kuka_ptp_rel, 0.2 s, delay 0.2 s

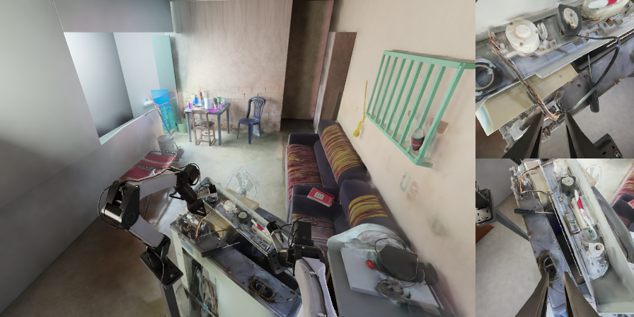R joints 31 69 55 -39 -24 -29, 229 -84 176, 23 63 -74, 93 -37 -3, 22. L joints 13 67 51 -57 23 40, 246 304 134, 35 -31 -88, -53 -84 9, 33. Camera -233 -323 855, 66 57 -49, 66 -75 0

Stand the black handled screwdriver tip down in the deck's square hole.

R: GRIP(22.1)
L: PTP_REL {A1 -11.65, A2 -8.69, A3 -8.42, A4 3.65, A5 -4.95, A6 -13.42}
L: GRIP(37.2)
